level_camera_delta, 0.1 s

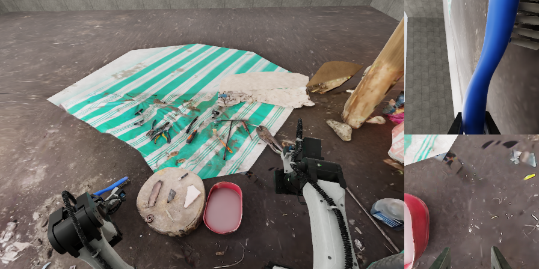R 252 599 312, 1 93 37, 99 3 -10, 40. L -490 772 358, -63 26 73, 18 97 -18, 20. Camera 813, -2 73 68, 100 3 0

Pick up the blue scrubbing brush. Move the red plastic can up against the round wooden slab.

R512479512511497497499 L502509498497500498480
